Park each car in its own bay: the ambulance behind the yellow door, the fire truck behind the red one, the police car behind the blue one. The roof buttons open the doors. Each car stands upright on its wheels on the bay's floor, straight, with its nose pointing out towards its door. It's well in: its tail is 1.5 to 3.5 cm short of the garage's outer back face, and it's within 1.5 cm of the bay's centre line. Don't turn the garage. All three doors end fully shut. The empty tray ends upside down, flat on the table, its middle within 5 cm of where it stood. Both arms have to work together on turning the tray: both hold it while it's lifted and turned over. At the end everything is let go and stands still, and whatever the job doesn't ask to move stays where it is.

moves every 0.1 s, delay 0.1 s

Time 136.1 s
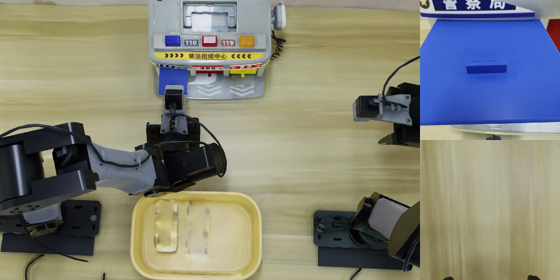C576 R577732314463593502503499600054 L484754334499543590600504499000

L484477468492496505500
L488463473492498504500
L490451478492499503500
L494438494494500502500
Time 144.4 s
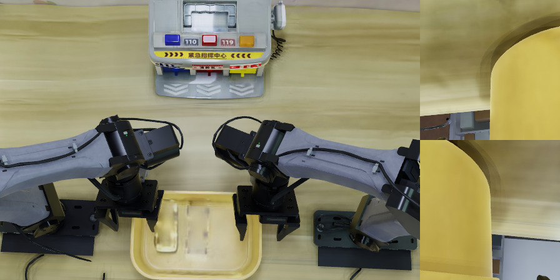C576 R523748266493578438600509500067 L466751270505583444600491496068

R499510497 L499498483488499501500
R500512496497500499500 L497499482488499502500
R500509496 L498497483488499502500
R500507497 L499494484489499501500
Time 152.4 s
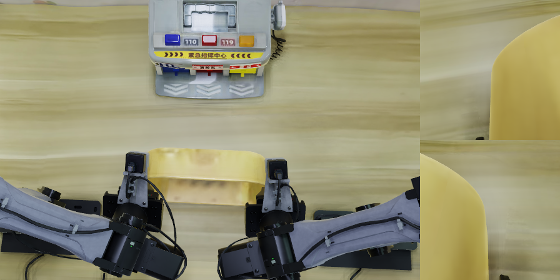C576 R527746289498574567600499504025 L470745291509575566599499489025

L501500498500503502500
L501500498500503502500
L501500498500503502500
R501495492500499498506 L498495490500503503506
R503490484500499497506 L496491482499502505506
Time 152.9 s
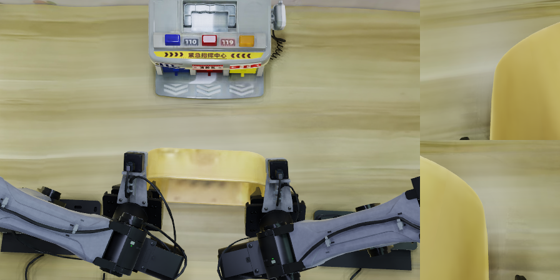C576 R527746289498574567600500503037 L470745292509575566599498490037

R503486481498491497511 L495487480497510506510
R501483482495484497508 L493487483495515507508
R504485489493479498508 L489489490493520507508
R504486492491475498505 L490488493491524507505
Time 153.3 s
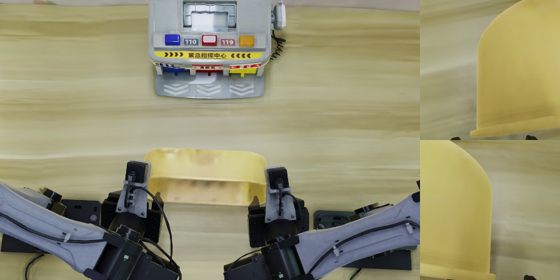C576 R527742285492575566599499514049 L471741286515576564598498479050

R507492495491472496506 L488492497491527508506
R506496495491470495500 L486497498491530510500
R503498494490470497506 L487500498490531510506
R499497493489469498505 L490500496489531508500
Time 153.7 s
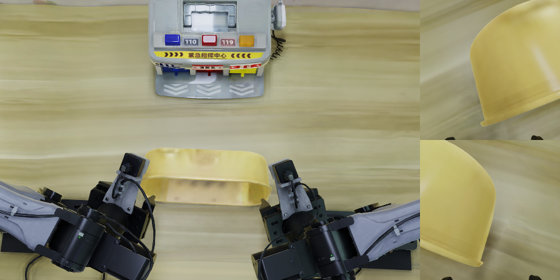C576 R531737285477579557593500538057 L468736286528581552590496457057

R497497490489468500506 L494500493489533506506
R495496488489467501500 L496500490489534504500
R492494486489465503506 L499499489488535503506
R490492486489464505505 L501497488488536501500
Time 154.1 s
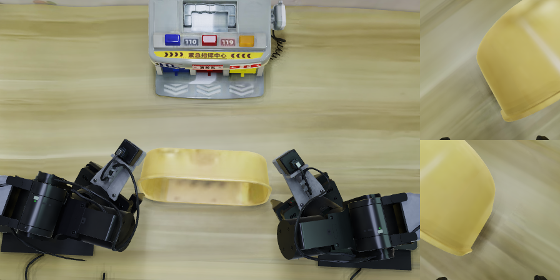C576 R534735286466584543581503558064 L464733288535586537578495437065

R487490486489463507507 L504495488487538499506
R485487486489461509505 L508492487487540496500
R482485489490459511506 L512488489486542494506
R480480491490457514500 L516482489487544490500
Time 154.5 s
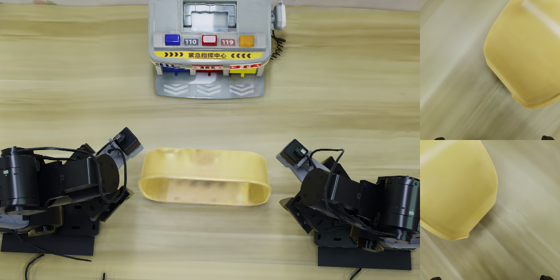C576 R538734287459587526568510573072 L459733291537591519564490424072

R478476494491454516506 L520478492487545489506
R476473497492452517500 L521479493487546489500
R474474500493453519506 L522482495486545489506
R473475503494456520500 L522483497487542488500
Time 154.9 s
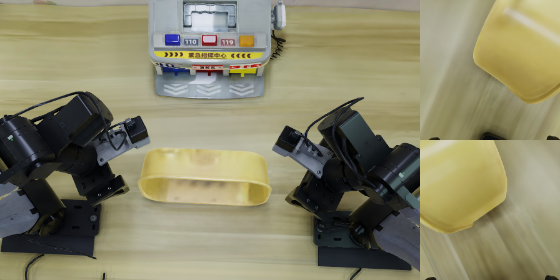C576 R538734290455589501546522586079 L460730294537593496541480411079

R473477504495460519506 L523484498487539487506
R474478506496464519505 L523485498488535487500
R474482509496471517506 L524487501489530487506
R474484512495477516500 L525488503489526488500
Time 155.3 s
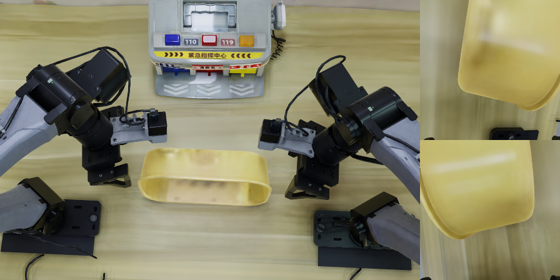C576 R534733293455585474513535593087 L464730297531591471510467406087

R477485509496484515500 L521489501491518489500
R478490504497489513500 L519494496492513490500
R479493499498492513500 L516497491493509491500
R478495499497493512500 L516499490492507492500
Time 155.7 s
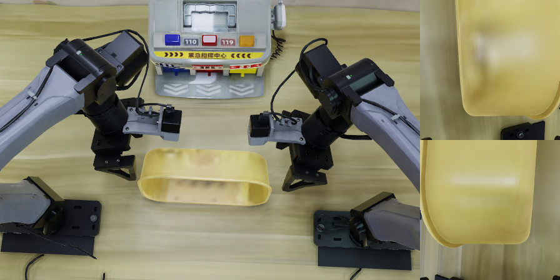C576 R531733296457583464496539592089 L468730299527588462494462408090

R477496499497494511500 L517500491493506492500
R477496501498495511500 L518500491493505492500
R477495501499497512500 L517500490494504492500
R477496500499498512500 L516501490494502492500
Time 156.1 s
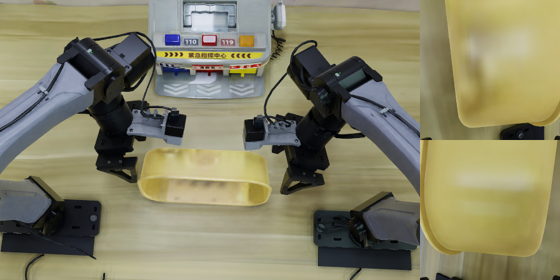C576 R530735294459582459492542591089 L468732298524587458490459409090

R478497499499499511500 L516502489495501492500
R480497498498500511500 L514502490494501492500
R482497498497501510500 L513501490494500493500
R483495499497501510500 L512499492494499493500
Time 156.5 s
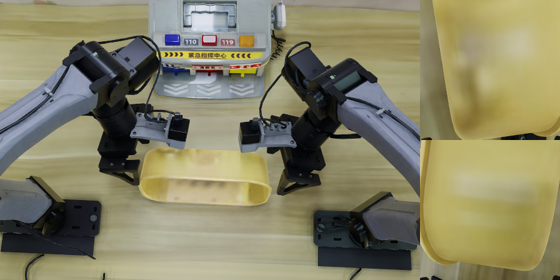C576 R529735294459582459489540591089 L470733297524587457488459410090

R484494499497501510500 L512499491494499493500
R484494499497501509500 L511499491494499493500
R484494499497501509500 L511498491494499493500
R486495499497501508500 L510497493494499494500
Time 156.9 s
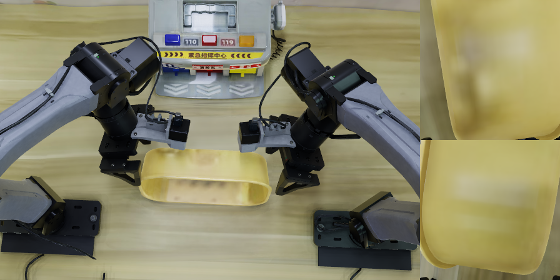C576 R528735294458581459488540591089 L470733297525587457487459410090

R489495499497501507500 L509497494496499495500
R493496499497501505500 L506498496497500497500
R496497498498501503500 L503499497
R498499499
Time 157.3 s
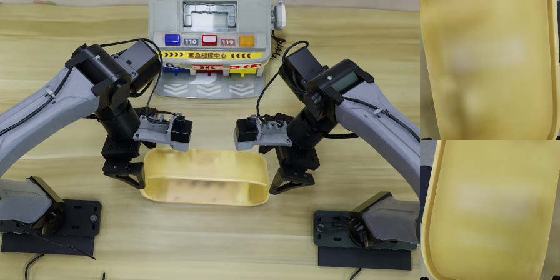C576 R525734294453577458486541590089 L472732295529584454485456411090

hold
hold
hold
hold
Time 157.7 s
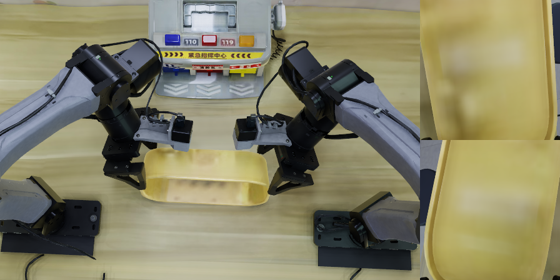C576 R524734294451577458486541590089 L473732295530583453485456412090

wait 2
R501500500500500500460 L499500501500500500460
R501500500500500499460 L499500501500500500460
R501500500500500500460 L499500501500500500460
R501500500500499500460 L499500500500500500460
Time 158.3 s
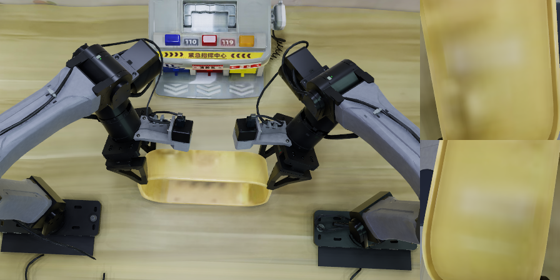C576 R524734294451576458487541590066 L473732295529583453485455412067

R501500500500499500460 L499500500500500500460
R501500500500500500460 L499500500500500500460
R502497498500500499490 L498496499500500501490
R502494497 L497493499
R502486499503501497490 L496486501503499502490
R502479501507501496490 L496478503507498503490
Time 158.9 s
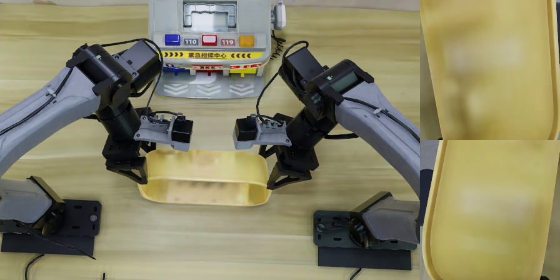C576 R524734294451576458487541590066 L473732295529583453485455412067

R501475503514502496490 L496475504514497503490
R500474505520502497490 L496475506520495502490
R499479506525503497490 L496480505525494502490
R497484510528504498490 L496485509528493501490
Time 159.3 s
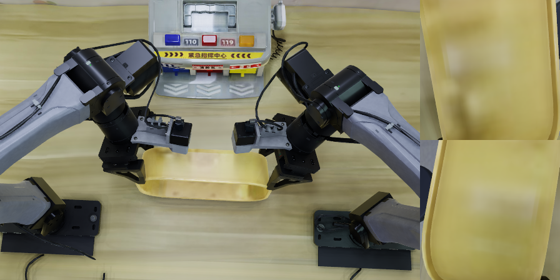C576 R524729293453582466487531594066 L472727294529588462484465408067

R497489513530504498490 L496490512531493501490
R497493515531504498490 L496494513531492500490
R497497515531505498490 L496498514531492500490
R497499516531505499490 L495499516532491499490
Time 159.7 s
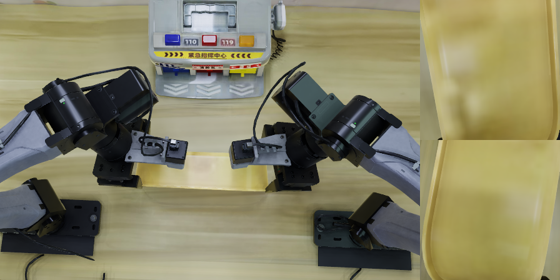C576 R523725292454588488486507599066 L471724293530594486485490402067

R497500517532506500490 L496501517532491499490
R497499518532506500490 L496501518533491498490
R497499519532506501490 L496501519533491497490
R496498520533506502490 L496500519533491496490
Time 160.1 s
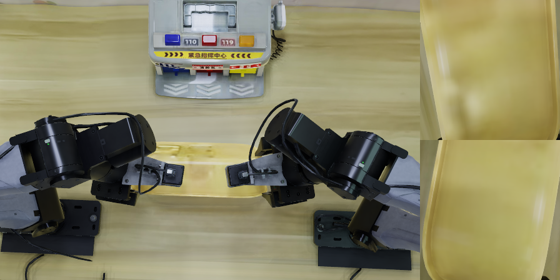C576 R521727292456589510485482597066 L470726291531595510486515402067

R496499520533505503490 L496500520533491496490
R496498519533505503490 L496500519533491495490
R495499519533505504490 L497501518532491494490
R494498518533505504490 L497501518532492493490
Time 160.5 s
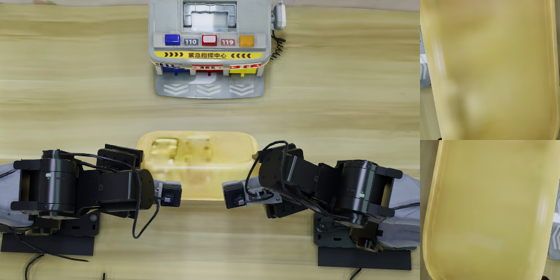C576 R520731292456584532484457589066 L469730291531589534486540409067

R494499518533504505490 L497502517532493492490
R494498517533504505490 L499502516531493492490
R494499517533503506490 L500504515531493491490
R493499516532504507490 L502504515530494490490
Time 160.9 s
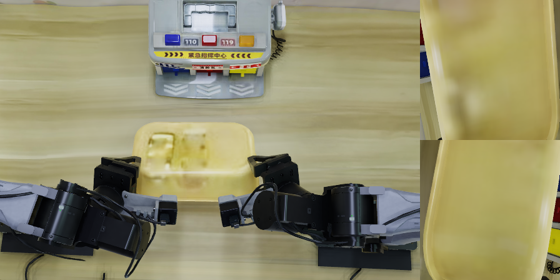C576 R519736293455573552484436575066 L467736292532576556487562423066

R492501515532503507490 L502507514529494489490
R490500514531503507490 L501508513528496489490
R490502512529502507490 L501511511527497491490
R490504509527502507490 L500514510525498492490
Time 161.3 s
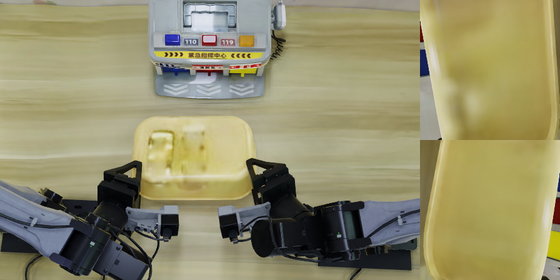C576 R518743295454557568482419556066 L467744293531560574488579440066

R492496507521502507490 L501505509519499492490
R493497506516501506490 L502503509515501493490
R495497505513501505490 L502502508512502495490
R496501504512501504490 L502505506511502496490
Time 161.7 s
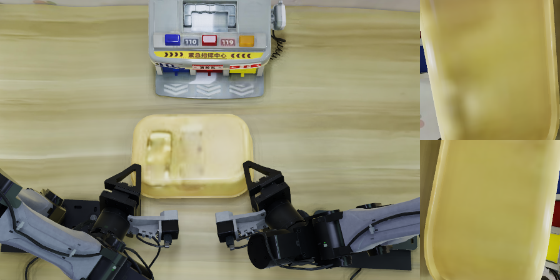C576 R518749296454546576482412543066 L466750294530548582488588453066

R496499503510500503490 L502502506509502496490
R497497503508500503490 L502500506508502496490
R498496503507500502490 L501499506507502497490
R499498503507501501490 L501500505506502497490
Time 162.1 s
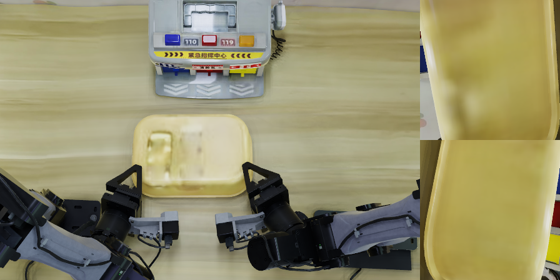C576 R518752297454542578482409538066 L466753295530544585488590458066

R500500502506501501490 L501501504505502497490
R500500502505500501490 L501500504504501497490
R502501502504500499490 L501501503504501498490
R503503502504500498490 L500501503503501498490
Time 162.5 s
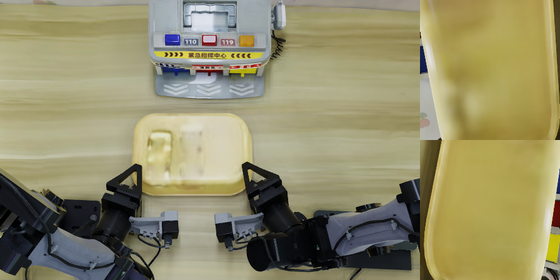C576 R517753297454540579482408536066 L466754296531541586488591461066

R503502502503500498490 L500501503503501498490
R502502501 L500500503
R503501501 L500499502
R503501501
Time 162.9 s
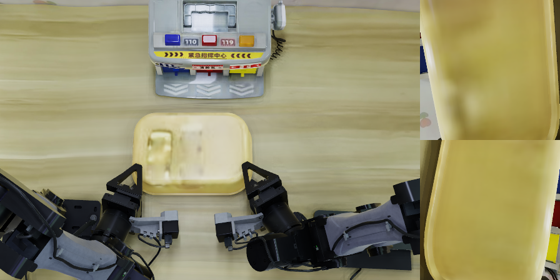C576 R517754297454539580482408534066 L466755296531540586488592462066

R503501501 L500499502
R503501501 L500499502
R503501501 L500499502
R502501501
R502501500
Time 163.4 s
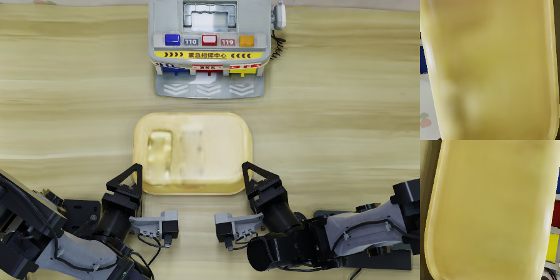C576 R517754298454538580482408534066 L466755296531539586488592463066

R502501500
R502501501
R502501501
R502501500
R502501500 L500498501
R502501500 L500497501
R502501501 L500496500500500499504
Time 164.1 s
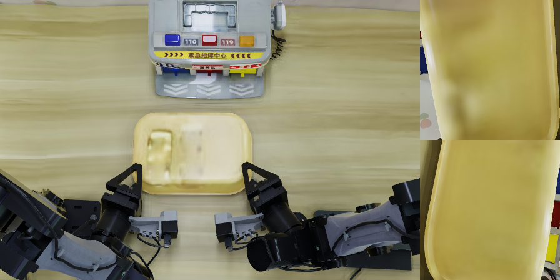C576 R517754297454538580482408533066 L466755296532539586488592463066

L500495500
L500495500500500499514
L500494501500500499512
L496494500500498500508
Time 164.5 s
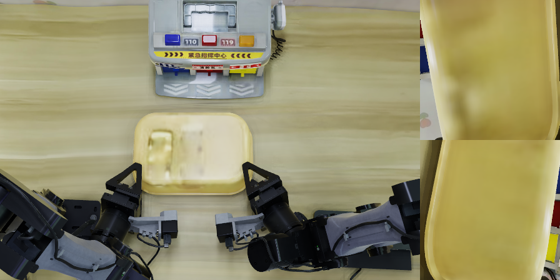C576 R518754298454538580481407533066 L466755296532538587489592463074

L492497498499495501500
R498500499 L481493495498488502500
R498500499 L472491492497482503500
R498499499 L474477489491485505500
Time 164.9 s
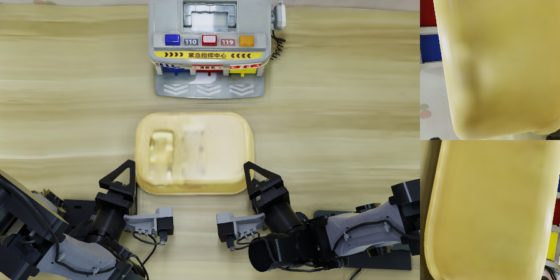C576 R518754298455538581481407532065 L462754297528538588493592463078

R498499499 L476465490486488506500
R498499499 L480462492485493507500
R498499499 L489462494483495504500
R498499499 L494464497483496505500
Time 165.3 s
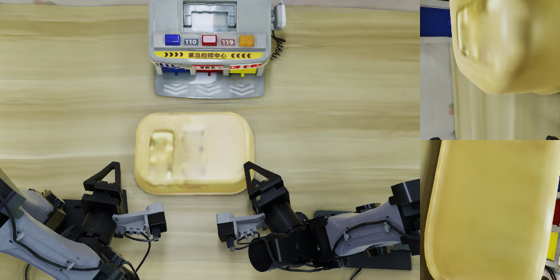C576 R518754298455538581481407532065 L458746293520551584502585448078

R498499499 L502465499481496501500
R498499499 L506466500481496498500
R498499499 L508470501481497497500
R498499499 L511472500481498495500
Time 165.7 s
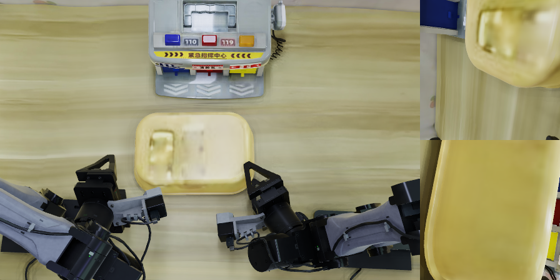C576 R518754298455538581481407532065 L458736294517565574514572433078

L512475503480496494500
L513477504480495492500
L513482509481492492500
L514486512483491491500
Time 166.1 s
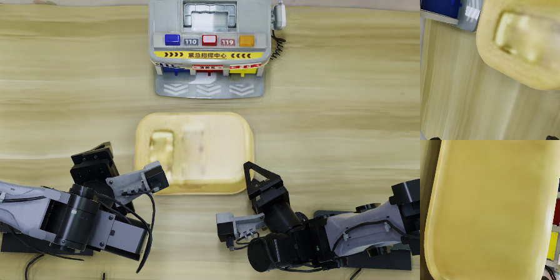C576 R518754298455538581481407532065 L459729298511576564529559425078

L514488516484489490500
L515488519486489488500
L516485523488488485500
L517483527489488484500
